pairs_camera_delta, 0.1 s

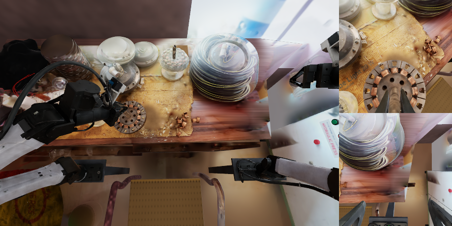R 448 -107 478, -1 -10 99, 100 0 1, 92. L -176 -22 560, 46 -17 87, 78 54 -31, 14. Camera 708, 0 -36 -93

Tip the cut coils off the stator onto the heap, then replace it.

R: position x=+0 y=+0 z=+0 | L: position x=-79 y=-22 z=+9 rotation rx=+3.0 ry=-3.1 rz=-0.4 grip=-14
